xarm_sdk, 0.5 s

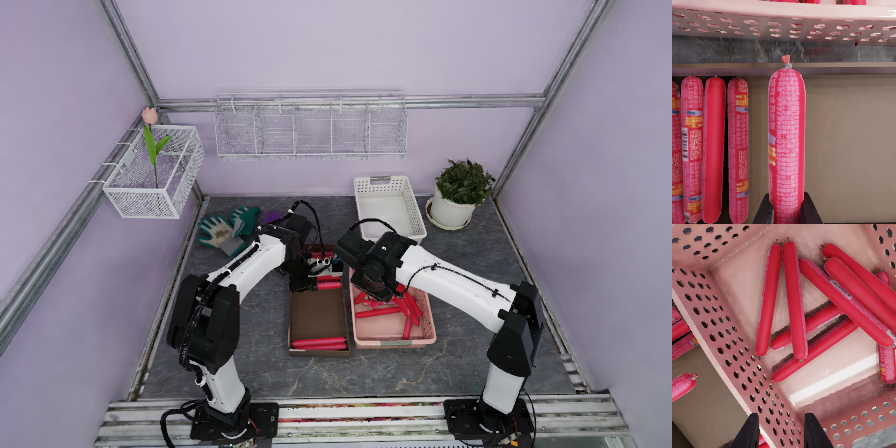R 267 -35 152, 28 -6 -96, -51 -85 -10, 28. L 310 120 88, 2 -35 -94, -100 -5 0, 15. Camera -113 67 870, 64 -1 -77, -2 -100 0
right.set_servo_cartesian([266.7, -35.4, 151.8, -173.8, -15.6, -32.8])
right.set_gripper_position(255)
left.set_servo_cartesian([309.6, 120.4, 88.4, -179.9, -20.4, -87.4])
left.set_gripper_position(141)

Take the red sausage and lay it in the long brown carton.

right.set_gripper_position(251)
left.set_servo_cartesian([330.2, 119.2, 58.2, -180.7, -19.9, -87.1])
left.set_gripper_position(93)
